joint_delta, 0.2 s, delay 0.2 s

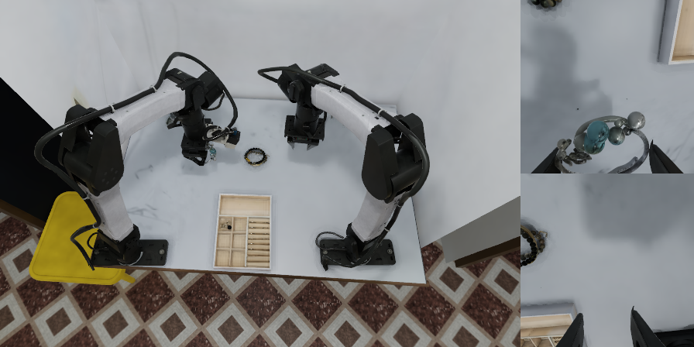R joints 29 99 83 -75 1 36, 271 -160 136, -1 -1 -100, -12 -99 1, 35. L joints -33 105 85 -74 6 61, 264 119 112, -11 -4 -99, -99 7 11, 67. Camera -196 -45 872, 46 0 -89, 0 -100 0

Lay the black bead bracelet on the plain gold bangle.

R423413404512499412501 L448640676440491506495
